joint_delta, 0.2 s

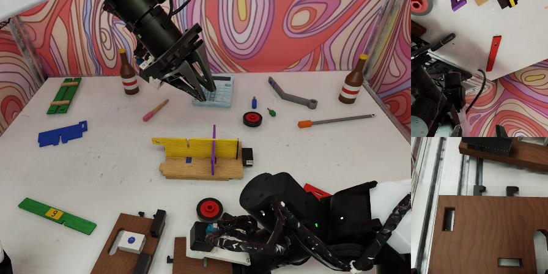R joints 69 64 13 5 -16 -16, 53 -37 22, -2 71 -70, 100 3 0, 91. L joints -39 111 119 -81 35 -96, 260 -23 247, -18 -59 -78, 82 -53 21, 26. Camera -127 -34 495, 74 2 -68, 0 -100 -3

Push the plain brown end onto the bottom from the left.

R502499499504507512501 L500500500500500500499
